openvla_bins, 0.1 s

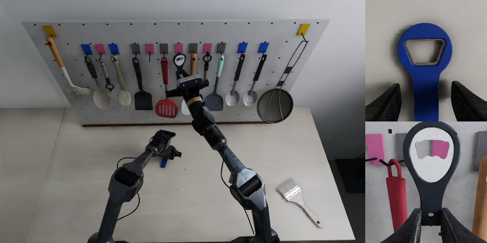R -7 -179 956, -35 -81 47, 94 -28 20, 20. L -84 172 1273, 1 43 90, 97 21 -11, 49. Camera 1181, 1 -54 -84

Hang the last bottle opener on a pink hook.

128 125 130 129 128 128 0 128 128 128 128 128 128 126
